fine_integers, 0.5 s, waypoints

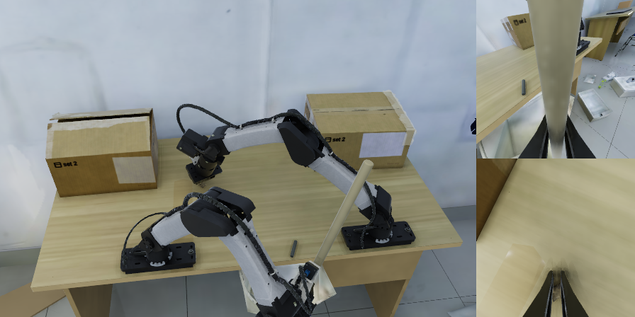R 303 184 14, 42 22 -88, 43 -90 -2, 13. L -151 -63 45, 70 -64 -32, -70 -70 -13, 21. Camera -740 186 974, 76 -10 -64, -13 -99 0
30253,18428,1428,-28559,-6437,-7126,1291,-15124,-6252,4461,20877,-9777,15831,2086

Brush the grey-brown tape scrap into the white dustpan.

23200,14223,679,-29560,-6630,-5377,1176,-15613,-7477,4860,20794,-9607,15696,0
